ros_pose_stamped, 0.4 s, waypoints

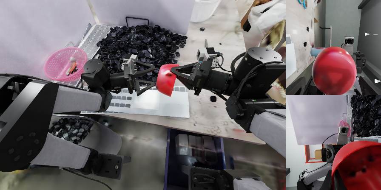R 298 -36 233, 32 94 -9, -3 -9 -100, 5. L 309 40 178, 24 -97 -1, 3 -1 100, 92. Camera 56 5 553, 43 13 -90, 13 -99 -8
right_pose: {position: {x: 0.2979, y: -0.0361, z: 0.2332}, orientation: {x: -0.729, y: 0.122, z: -0.109, w: 0.665}}
right_gripper: {position: 0.0050}
left_pose: {position: {x: 0.3093, y: 0.0398, z: 0.1775}, orientation: {x: 0.705, y: 0.098, z: 0.076, w: 0.698}}
left_gripper: {position: 0.0917}

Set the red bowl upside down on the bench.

right_pose: {position: {x: 0.2978, y: -0.0361, z: 0.2332}, orientation: {x: -0.729, y: 0.122, z: -0.109, w: 0.665}}
right_gripper: {position: 0.0000}
left_pose: {position: {x: 0.3073, y: 0.0396, z: 0.1789}, orientation: {x: 0.705, y: 0.095, z: 0.078, w: 0.698}}
left_gripper: {position: 0.0920}
